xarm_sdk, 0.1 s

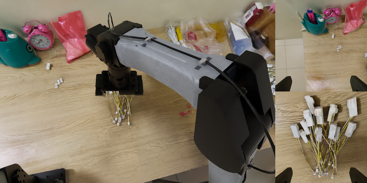R 287 32 63, -2 -1 -100, 10 -99 0, 91. L 261 359 310, 45 10 -89, 22 -97 0, 92. Camera 56 10 565, 44 -7 -90, 5 -99 10
right.set_servo_cartesian([287.3, 31.9, 62.6, 179.8, 1.0, 5.8])
right.set_gripper_position(841)
left.set_servo_cartesian([261.5, 359.1, 310.0, 179.9, -27.4, 13.0])
left.set_gripper_position(850)

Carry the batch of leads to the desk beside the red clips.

right.set_servo_cartesian([284.3, 31.6, 53.8, 179.4, 1.3, 5.2])
right.set_gripper_position(846)
left.set_servo_cartesian([261.6, 359.1, 310.2, 179.9, -27.5, 13.0])
